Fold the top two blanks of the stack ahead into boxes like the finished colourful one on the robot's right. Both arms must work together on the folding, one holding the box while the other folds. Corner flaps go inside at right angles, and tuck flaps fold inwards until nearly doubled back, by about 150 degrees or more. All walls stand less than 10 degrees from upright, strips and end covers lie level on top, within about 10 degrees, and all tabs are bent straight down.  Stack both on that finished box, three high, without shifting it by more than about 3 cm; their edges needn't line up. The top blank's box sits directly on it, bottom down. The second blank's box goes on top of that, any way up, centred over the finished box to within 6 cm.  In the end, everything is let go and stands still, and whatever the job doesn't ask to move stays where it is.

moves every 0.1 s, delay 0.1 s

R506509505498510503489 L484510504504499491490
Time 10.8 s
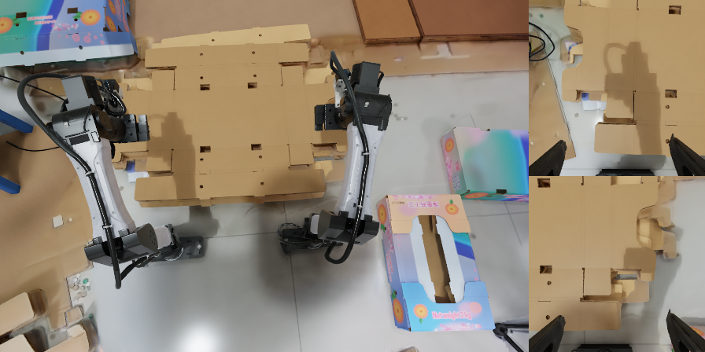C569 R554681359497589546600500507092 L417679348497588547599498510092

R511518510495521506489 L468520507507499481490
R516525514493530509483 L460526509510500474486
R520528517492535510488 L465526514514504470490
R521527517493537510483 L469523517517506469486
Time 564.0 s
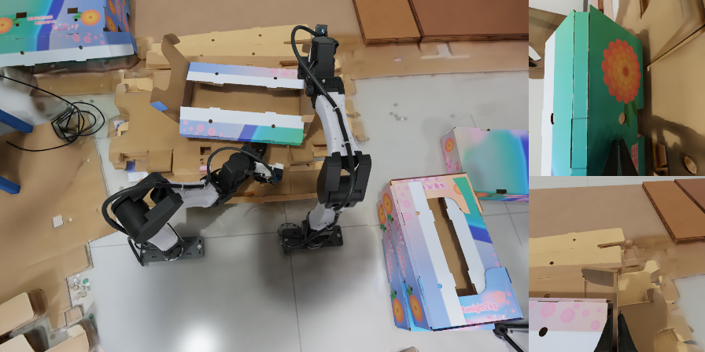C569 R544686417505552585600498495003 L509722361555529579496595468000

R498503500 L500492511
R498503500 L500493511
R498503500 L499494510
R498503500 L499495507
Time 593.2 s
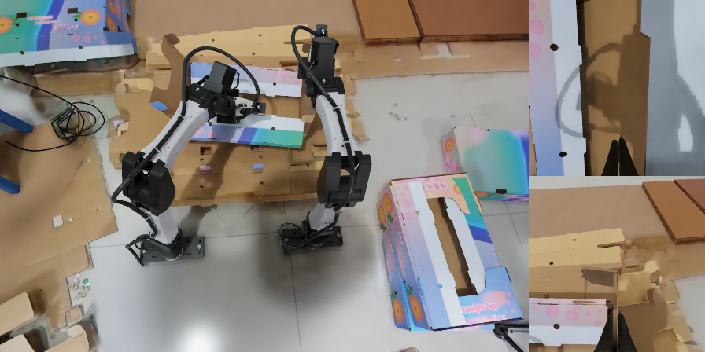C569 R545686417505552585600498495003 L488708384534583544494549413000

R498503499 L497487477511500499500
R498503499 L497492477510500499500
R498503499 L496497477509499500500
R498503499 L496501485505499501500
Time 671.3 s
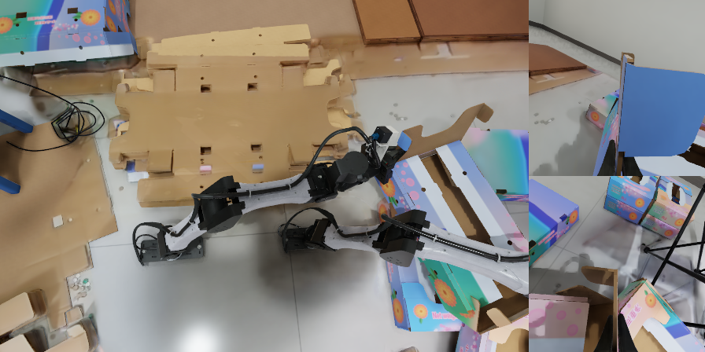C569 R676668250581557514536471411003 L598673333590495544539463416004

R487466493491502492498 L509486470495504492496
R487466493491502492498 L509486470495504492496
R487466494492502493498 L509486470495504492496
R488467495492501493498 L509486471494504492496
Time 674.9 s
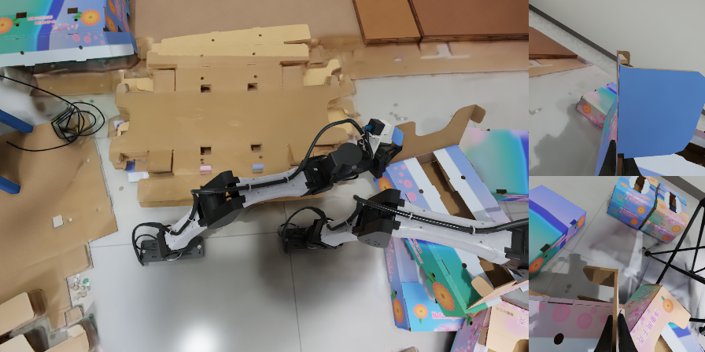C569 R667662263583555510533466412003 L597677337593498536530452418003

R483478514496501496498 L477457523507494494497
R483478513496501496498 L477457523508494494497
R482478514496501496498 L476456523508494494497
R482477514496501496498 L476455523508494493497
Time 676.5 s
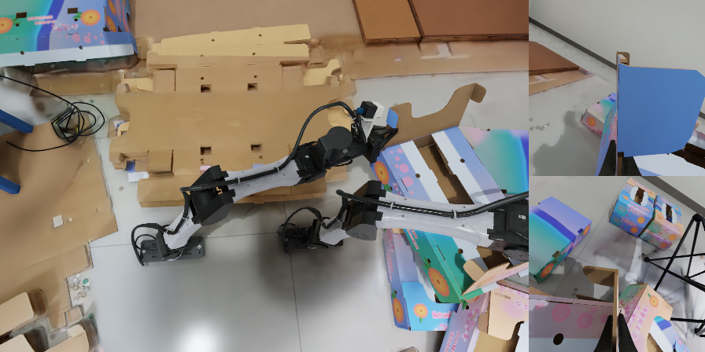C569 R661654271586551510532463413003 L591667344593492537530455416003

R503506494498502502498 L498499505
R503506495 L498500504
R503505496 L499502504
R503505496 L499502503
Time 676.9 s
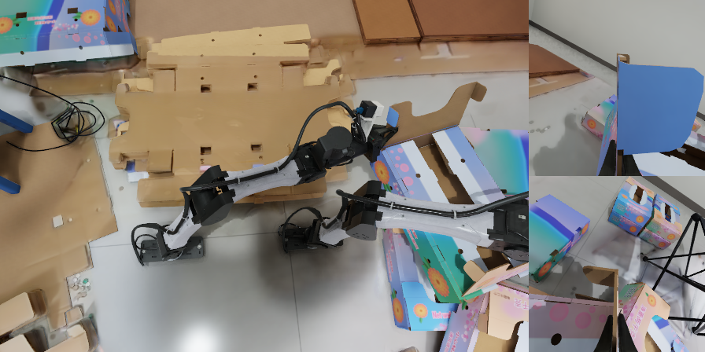C569 R661655270585551509532462413003 L590666344592491538530456415003

R503505497 L499502503
R502503498 L499502503
R501501498 L499502502
L500501502
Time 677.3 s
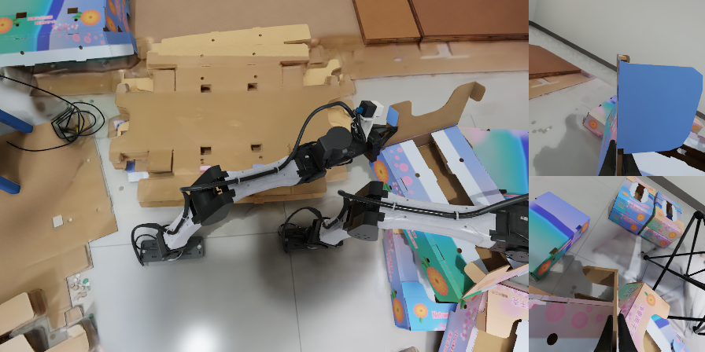C569 R662656270585552509532462413003 L590666345592491538531456416003

R500498499
R500497499
R500497499
R500497500
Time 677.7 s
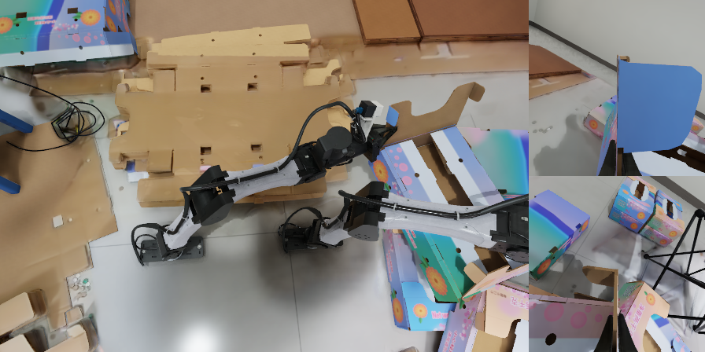C569 R662657269584553508532462413003 L590666345592491539531456416003

R500497501
R500498501
R500498500
hold
R498498503 L497501501
R496499505500499499498 L495501502
R493499509500498499498 L489502504499498500497
R490500513 L484501505
R487500516501497499498 L481499506500497500497
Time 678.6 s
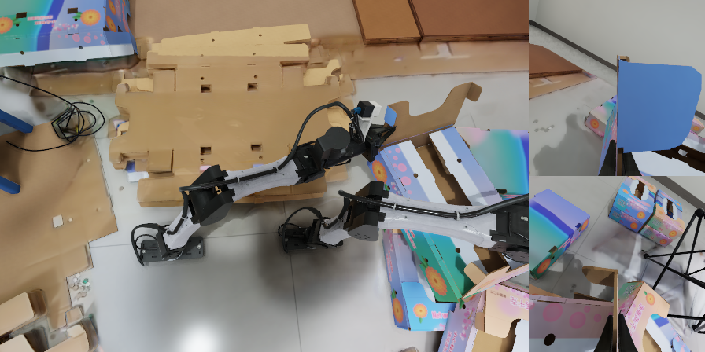C569 R661657270584553508533462414003 L589667346591491540532456416003

R486499517501496499498 L481498506500497500497
R486500517501497499498 L481499505
R487501517501497500498 L482501504500497500497
R487502517501497500498 L482501504500497500497
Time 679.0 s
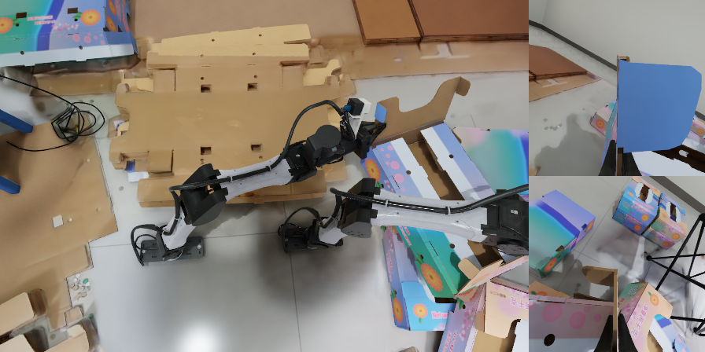C569 R658657274584553510535461415003 L583667348590491543535455417003

R487502516502497500498 L483502503500497501497
R486504516502497500498 L483502503
R486503516502497500498 L483501503500497500497
R486502516502497499498 L483502503
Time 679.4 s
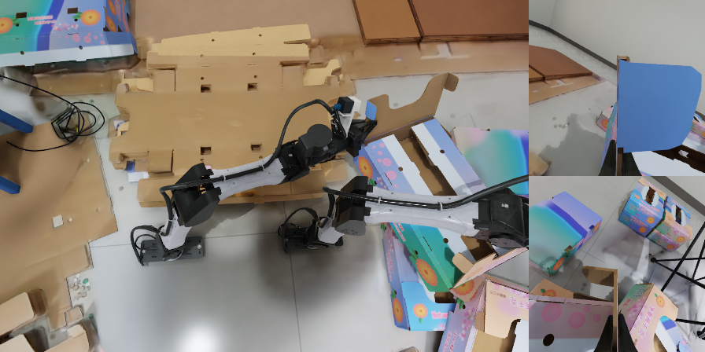C569 R655657278584553513538461416003 L577667350588491546537455419003

R486502517502497500498 L483502503500497500497
R486503517502497500498 L483503503
R487503516502497500498 L484503503500498501497
R489504512 L489503502
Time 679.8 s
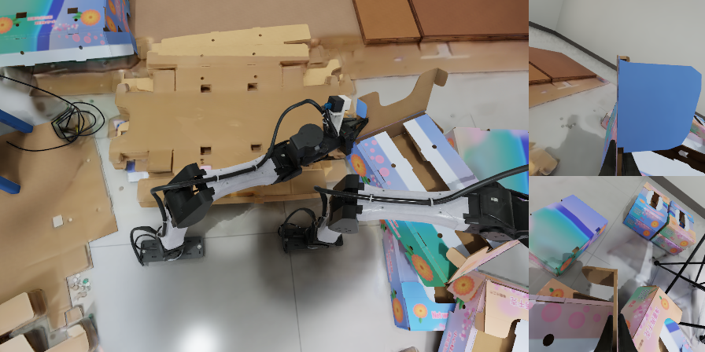C569 R652657283584552516540460418003 L572667352587490549540455420003

R490503510 L491503501500499501497
R491504510502498500498 L492505500
R491504510 L491506500500499501497
R491503510 L492505500
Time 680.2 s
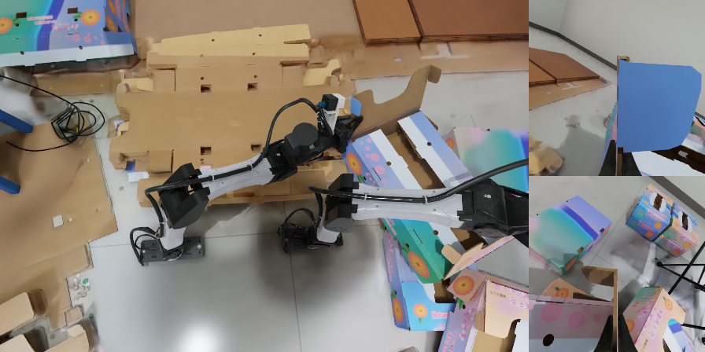C569 R650657285583552517542460418003 L569667353586490550541455421003

R491503510502498500498 L492504500500499501497
R491503510 L492504500
R492503508 L494504499
R494502507 L497504498
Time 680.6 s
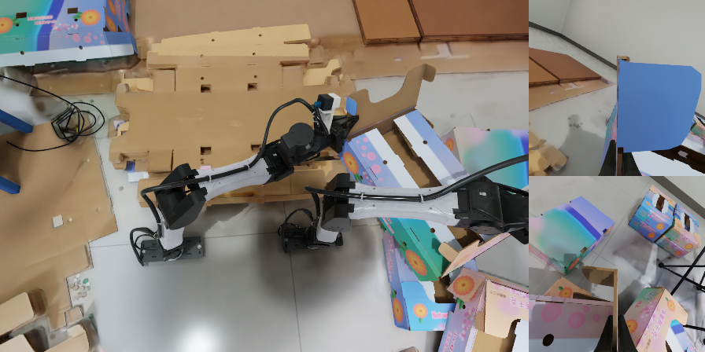C569 R649657287583552518543460419003 L566667354585490551542455421003

R495503505 L499504498
R496503504 L499505498
R496503504 L499504498
R496503504 L499505498
R496502504 L500504497
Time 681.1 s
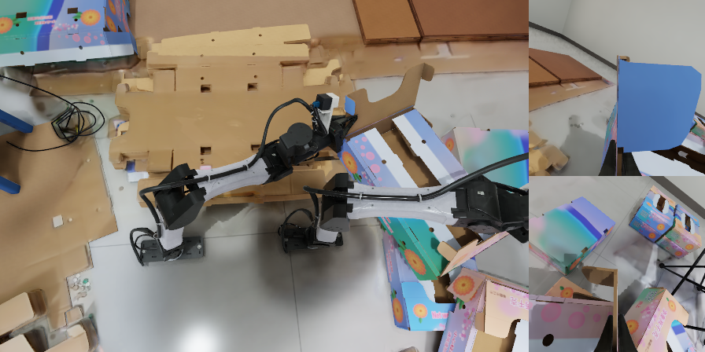C569 R648658288583552519543460419003 L566668354585490552543455422003

R497500503 L501503497
R498499503 L502503497
R498499502 L502503498
R499499502 L502503498
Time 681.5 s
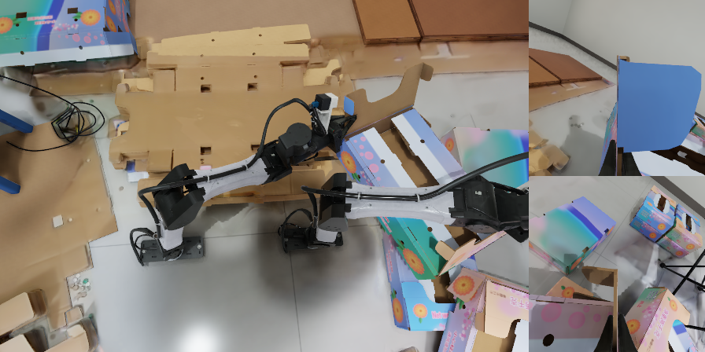C569 R648658288583552519543461419003 L565667354585490552543455422003

R499499502 L502503498
L502503498
L502503498
L502503498
L502503498
R496499505500498500498 L496503499500499501497
R493499510 L490503501
R487498517501495500498 L480501504500496500497
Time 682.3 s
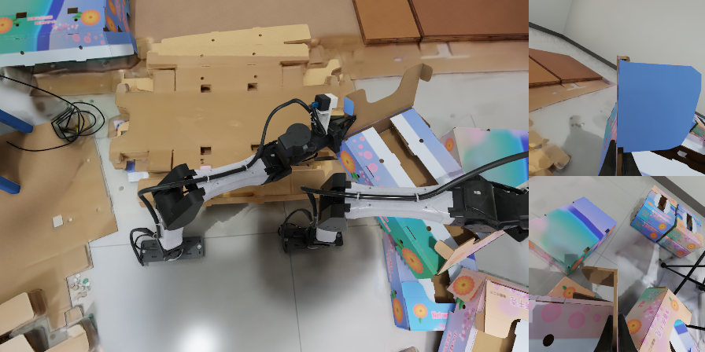C569 R647659289583553519544461419003 L565668354585490552543456422003

R482498523501494500498 L472499507500495500497
R477498529501493499498 L464498509500493500497
R475498533501491499498 L459497511501492500498
R480499526501493500498 L468499508501494500497
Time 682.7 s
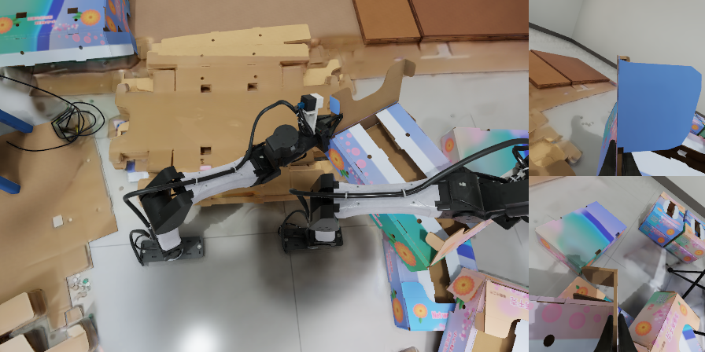C569 R641658297582552525549461422003 L555668355581490558548456424003

R480499525501494500498 L469501509500494500497
R479502528500493500498 L467503509500494501497
R482502524500494501498 L471504509500495501497
R481500525500494500498 L470502508500494500498
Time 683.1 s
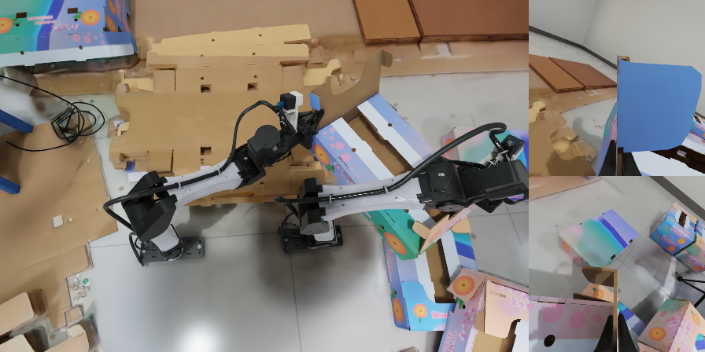C569 R633658306580551532555462425003 L543667358576489564554456428003

R479500528500493500498 L468503509500494500497
R482503524499494501498 L472504508500495501498
R481501524500494500498 L471502508500495501497
R479502527499494500498 L469503508500494501498
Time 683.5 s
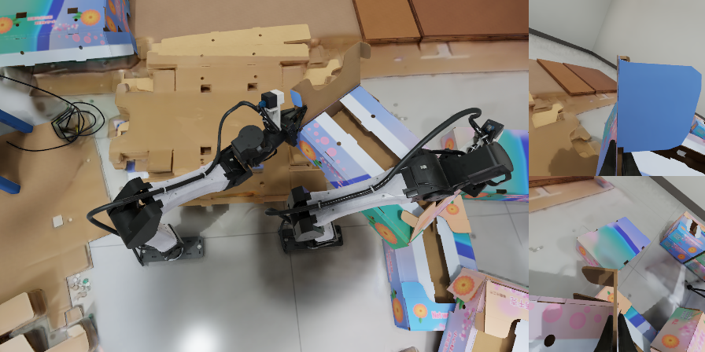C569 R626657315577550539560462429003 L532666360571488569559457432003

R483502523499494500498 L474504507500495501497
R482501524499494500498 L474504507500495501498
R480502526499494500498 L472505508499494501497
R483503524498495500498 L475506508499495501498
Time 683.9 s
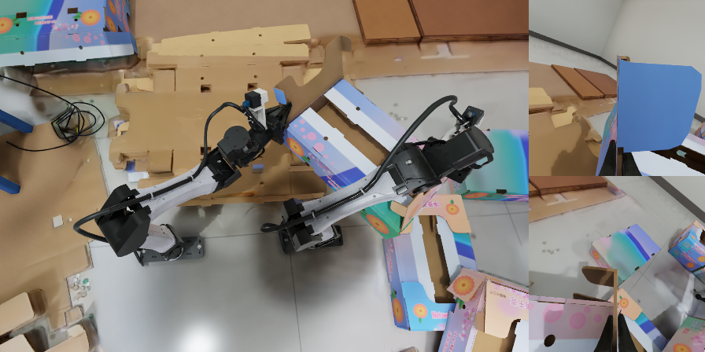C569 R618657325574550545565463434003 L521666362566487574564457436003

R482503524498495500498 L475505508499495501498
R480505526498495500498 L473508508499495501497
R484506522498496501498 L477508508499496501497
R483506523498495500498 L476508508499495501497
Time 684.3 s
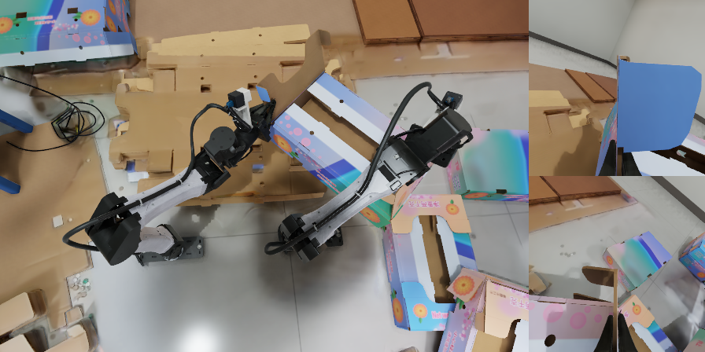C569 R611657334571549551570463439003 L511666364560487579568457441003

R481507526497495500498 L474509508499495501498
R483507523497496500498 L477508507499496501497
R483507524497496499498 L477508508499495501498
R481509527497495499498 L475509509499495501497
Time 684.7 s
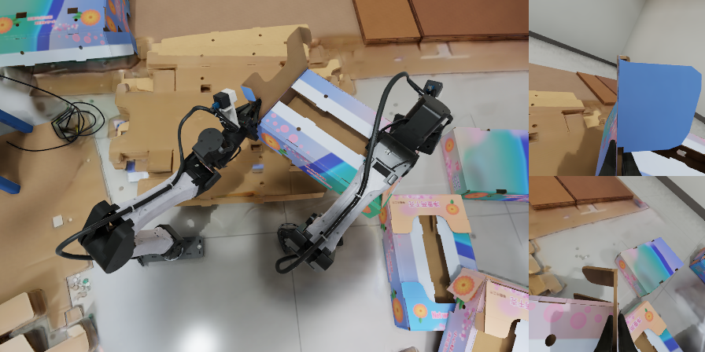C569 R603658343567550555574464444003 L502668366555487583572457446003

R485509523497496499498 L478509508499495501498
R484509525498495499498 L477510508499495501498
R481510529497494499498 L475511509499494500498
R484509526497495499498 L478511509498495500498
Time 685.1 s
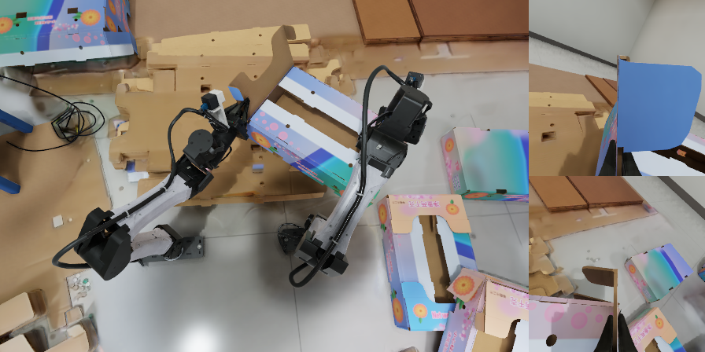C569 R596660350563549560577463448003 L494669367549487586575457450003

R484511527497495499498 L477512510498495501498
R481513530496494498498 L475514510498494501498
R484512528496495498498 L478513509498495500498
R483512528496495498498 L478515509498495500498
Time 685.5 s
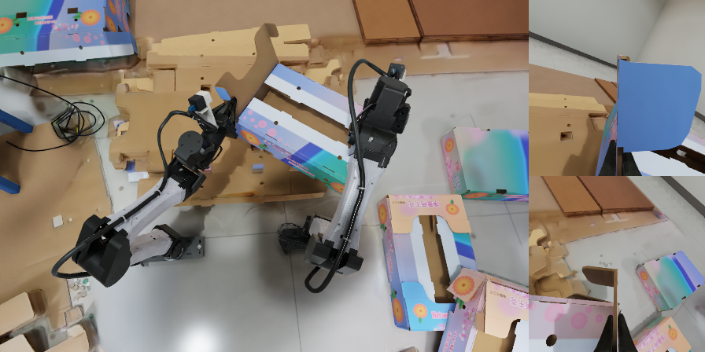C569 R588662359559549564581464453003 L485671369543486589579458455003

R480512530496495498498 L476515510498494500498
R483512527496495498498 L479513509498495500498
R482514529496495498498 L478513509498495500498
R480514531496494497498 L476514509498494500498
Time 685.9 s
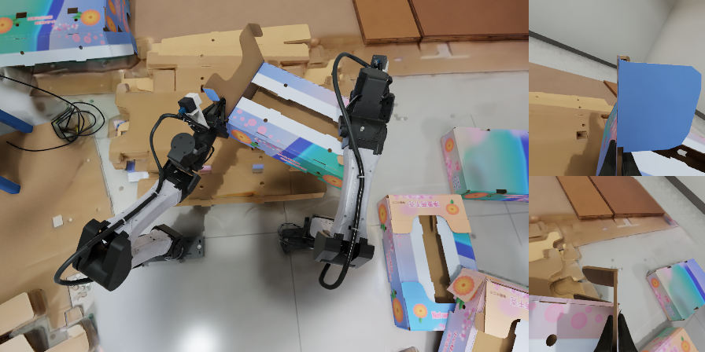C569 R581664367555549568584464459003 L478674371538486592581458460003

R483513528496495497498 L479513508498495500498
R482515528496495497498 L479514509498495500497
R478514530496495497498 L477514509498495500497
R481514526496495497498 L480513508498495500498
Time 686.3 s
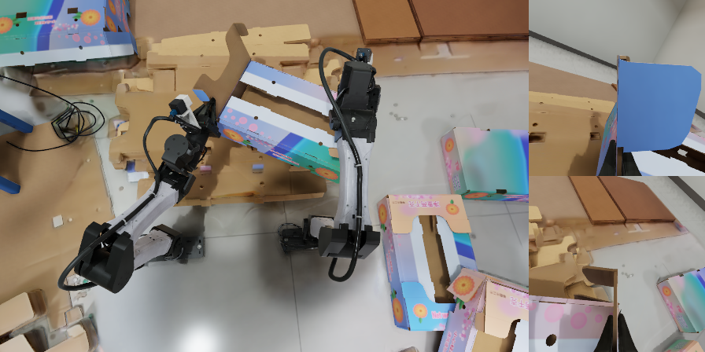C569 R573667376550549571586465464003 L470677372532486594584458465003

R480514528496495496498 L479514508498495500498
R477512530498494496498 L477512508499494499498
R480513527497495496498 L480512507499495499498
R479515528496495496498 L479515508498495499498
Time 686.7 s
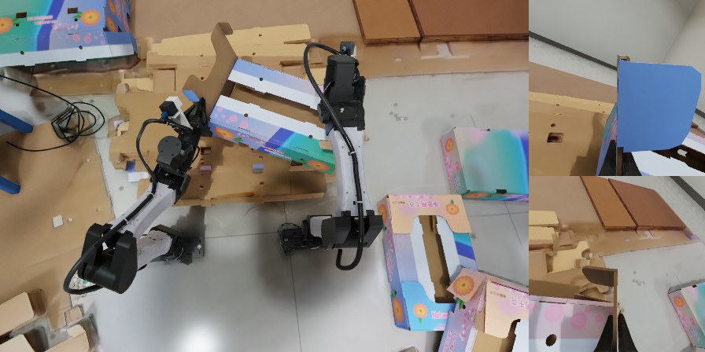C569 R565669384545548575589465470003 L462679374525485596586458471003

R477514529497494496498 L477515508498495499497
R480512527497495496498 L481512508498495499498
R480512528497495496498 L481514509498495499497
R477510530498494496498 L479514510499495499497
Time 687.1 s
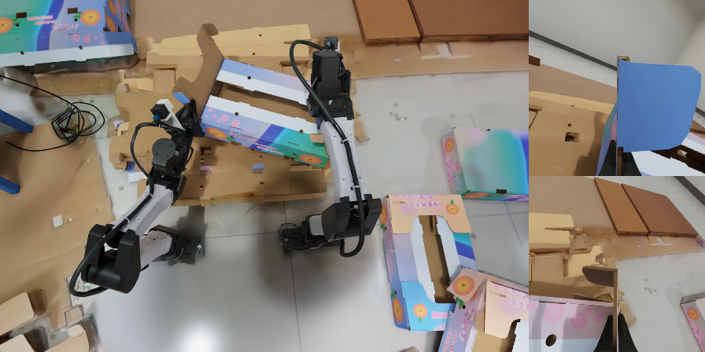C569 R557673392540548578590465476003 L455682375519485597588458477003

R479508528498495496498 L481512509499495499498
R478509529498495496498 L481513509499495499498
R475508531499494496498 L478513510499495499498
R478508528499495496498 L481511509499495499498
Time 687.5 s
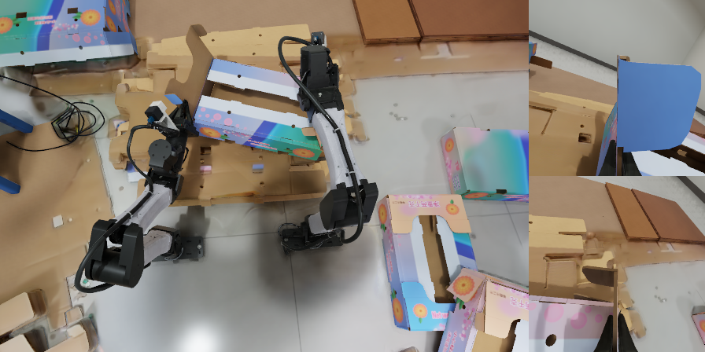C569 R550675399535548581592465481003 L449685376513484598589459482003

R478510528498495495498 L482513509499495499498
R479508528498495495498 L482513509499495499498
R478508528499495496498 L481512509499495499498
R486508520498496496498 L487509507499497499498
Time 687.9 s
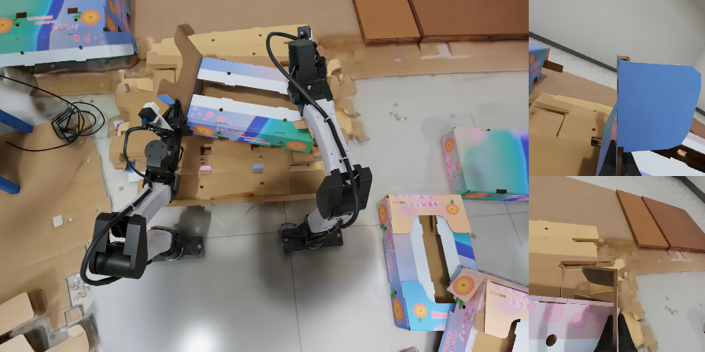C569 R542677407530547583593465486003 L442687378507483598590459487003

R489507518498497496498 L489509506499497499498
R489505518499497496498 L490508506
R488506519499497496498 L489508507499497499498
R490508517498497495498 L491509507498497499497
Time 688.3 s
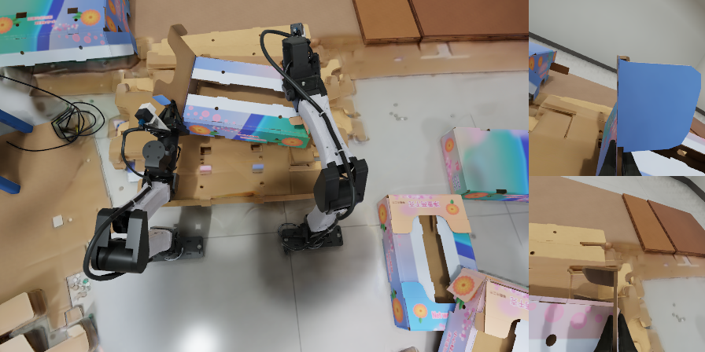C569 R537678411527547584593466489003 L439688378504483598590459489003

R492507515498498495498 L492509506
R492504514499497496498 L492507505
R492504515499497496498 L492507505499498499498
R492504515499498496498 L492508506
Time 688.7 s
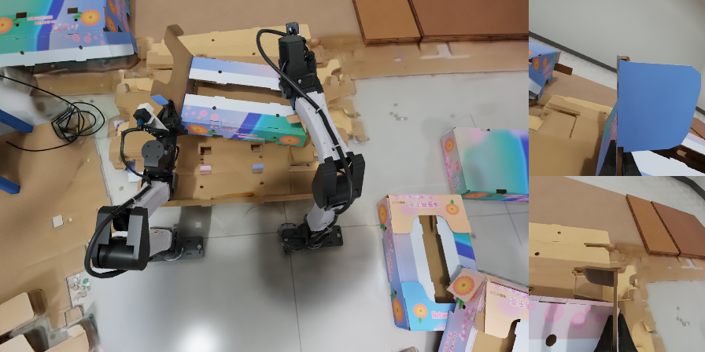C569 R535679413526547585593466491003 L437689379502483598591459491003

R492505515498498495498 L492509506499498499498
R494505512498498495498 L494508505
R497505510498499495498 L496507505
R498505509498499495498 L497505505
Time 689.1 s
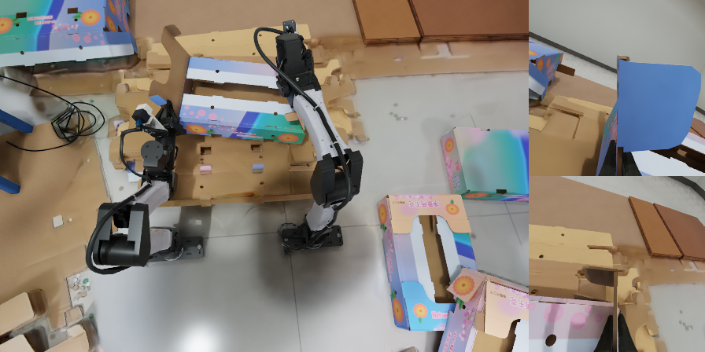C569 R533679415524547585594466492003 L436690379500482598591459492003

R498505509498499495498 L497505505
R498505508498499495498 L497505504
R498505508498499495498 L497505504
R500505506498499496498 L498504504
R501502504499500496498 L499502503
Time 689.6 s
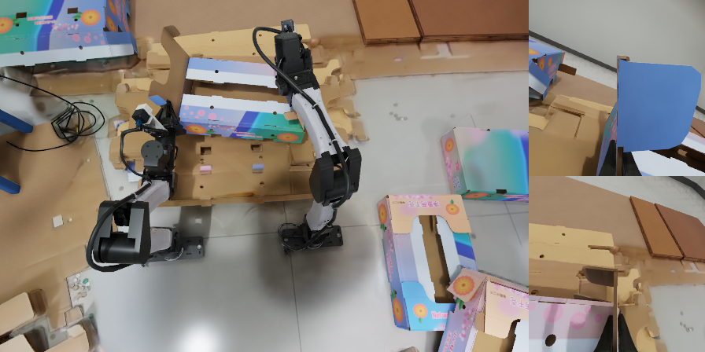C569 R532681416524547585593465493003 L435691380500483599591459493003

R502499502 L500499502
R502498500 L501498501
R501498500 L501497501
L501497501
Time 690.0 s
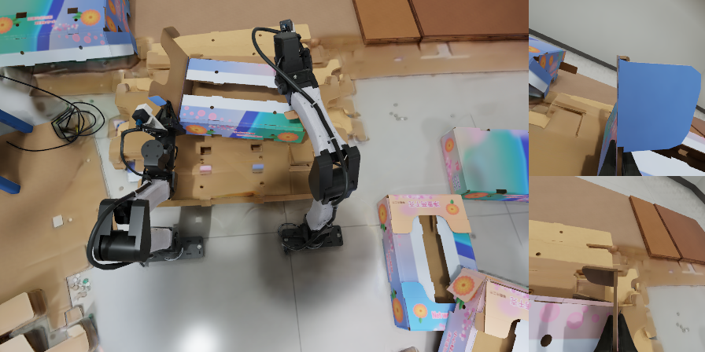C569 R533681417526547584592462493003 L435692380499484599591458494003

L501497501
L501497501
L501497501
L501497501
L501497501
L501497501
L501498500
hold
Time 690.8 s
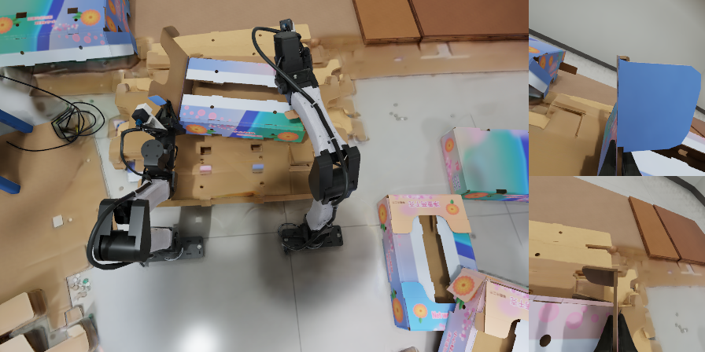C569 R533680417526547585592461493003 L435691380499484599591458494003

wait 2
R500507500 L501503500
R500512500 L501508500
R501513499 L501509500
R502518498 L501513499
R503519497498500501498 L501515498498500501497
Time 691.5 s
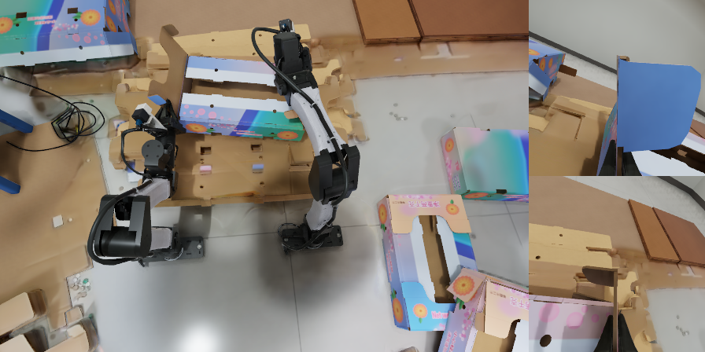C569 R532681418526545586592461493003 L435691381499482598591458493003

R503518497 L501515498
R503518496497500502498 L501517497497500501497
R503518495497500502498 L502518496497500501497
R503516495497500501498 L502517495497500501497
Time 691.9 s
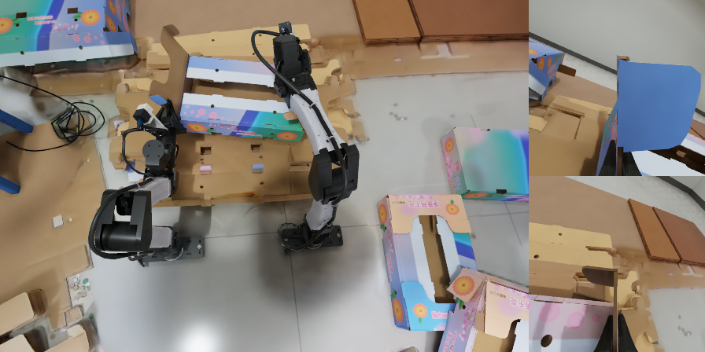C569 R532683418526544586592461492003 L435692382499481598591458493003

R504516495497500501498 L501517494497500501497
R504515495 L501516494497500501497
R504515495 L502516494497500501497
R504513495 L502515494497500501497
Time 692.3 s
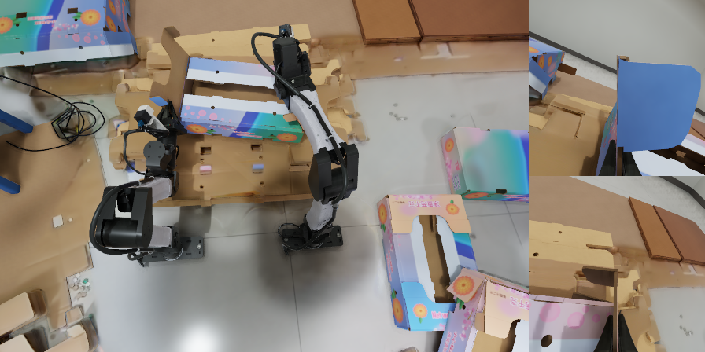C569 R532685418526545586592461492003 L435694382499481598591458493003

R504511495 L502513495
R504510495 L502513495
R504509495 L502512495
R504509495 L502513495
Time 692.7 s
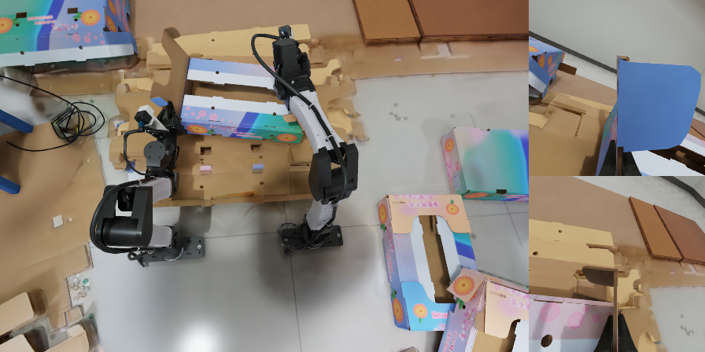C569 R532686418526545586592461492003 L435695382499482598591458493003

R504509495 L501511495
R503505495 L501507497
R502501496 L500503498
R501501497 L500503499
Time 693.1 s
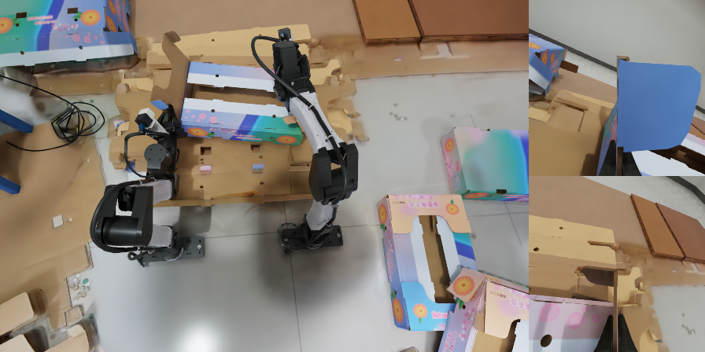C569 R532688418525546585592462493003 L435697380499483599591458494003

R501501497 L500503500
R500501498 L500503500
L500502500
hold
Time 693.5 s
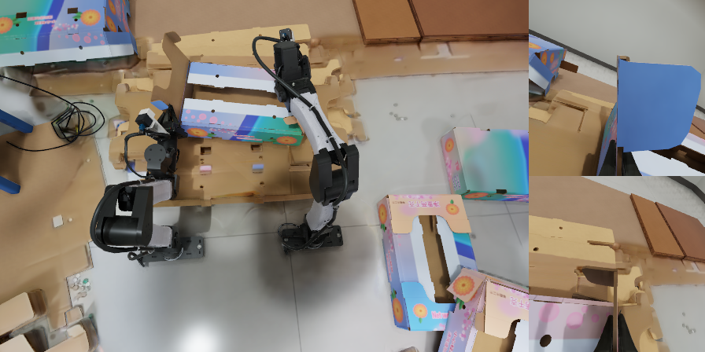C569 R533688417525546585592462493003 L435697380499483599591459494003

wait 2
R499502499 L500502500
R500503499 L499502500
R500504500 L500503500
R500506500 L500503500
R499506500 L500503500
R499506501 L500503500
R499506501 L499503501
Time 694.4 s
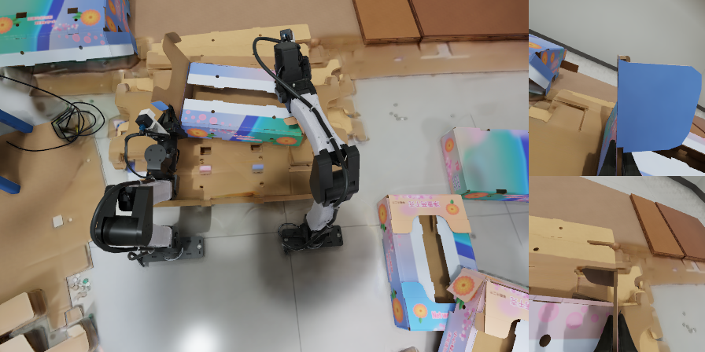C569 R533688417525546585593463493003 L435697380499483599591459494003

R500505501 L500502501
R500505501 L500502501
R499505501 L500502501
R499505501 L500502501
R500505501
R500505501
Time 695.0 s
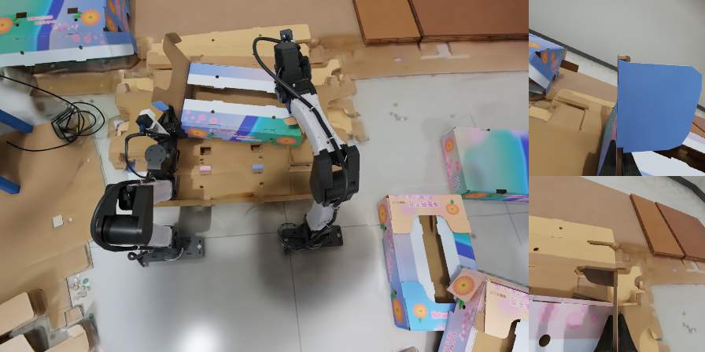C569 R533688417525546585593463493003 L435698380499483599591459494003

R500505501
R499505501
R499505501
R500505501
R500504501
R499504501
R499504501
R499504501
R499504501
R499504501
R499504501
R499504501
R499504501
R500504501
R500503501
R510500499500499507498
R520496498500499513498
R527496496501498520498
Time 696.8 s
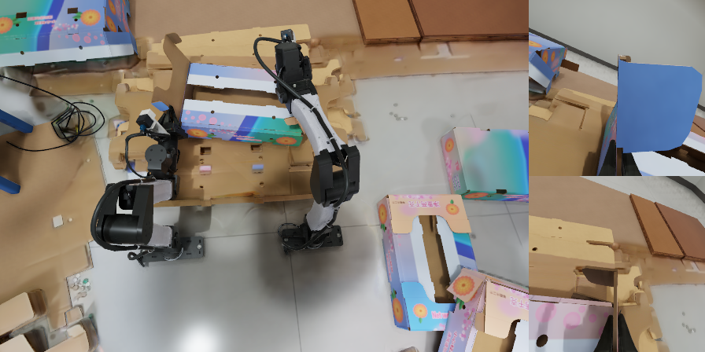C569 R535688417525546585593464493003 L435698380499484599591459494003

R528495496502498524498 L500498499
R527496495502498526498 L500497499
R525497495503498527498 L500497499
R523498495503497528498 L500497499
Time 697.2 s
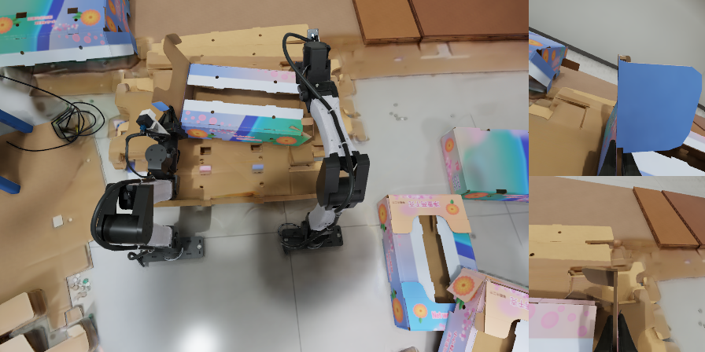C569 R547688416514550585598483493003 L435699380499484599591459495003

R521498495504497529498 L500497499
R519499495504497529498 L500497499
R518499495504498529498 L500497500
R518499496504498529498 L500498499
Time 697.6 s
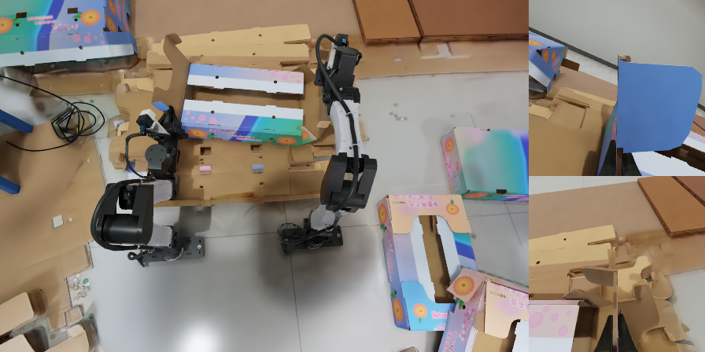C569 R559692415501551586599509494003 L435699380499484599591459495003

R517499497504498529498 L500498500
R517502498504498529498 L499498500
R516503498504498529498
R516504498504498529498
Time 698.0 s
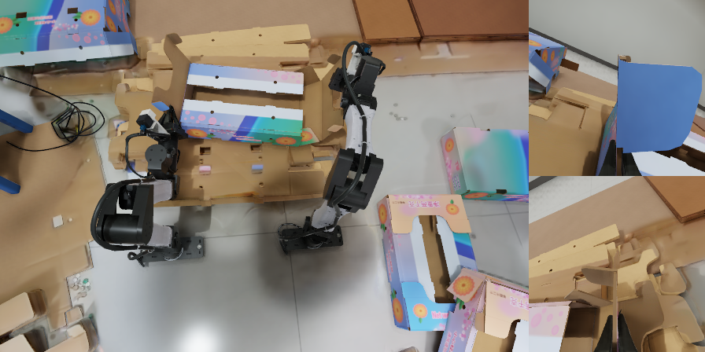C569 R568696414487547587594534496003 L435698380499484599591459494003

R515503499503498528498
R507497499503499521498
R499490499502500514498
R494486500502500508498
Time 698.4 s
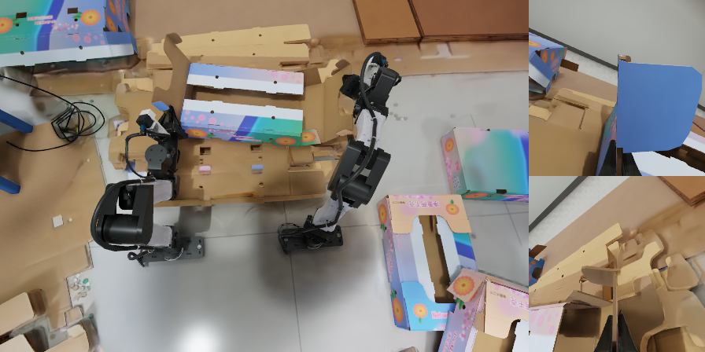C569 R574702414476541588584554497003 L435698380499484599591459494003

R493485500502500506498
R493485500502500506515
R493485501502500505515
R495485501502500503510
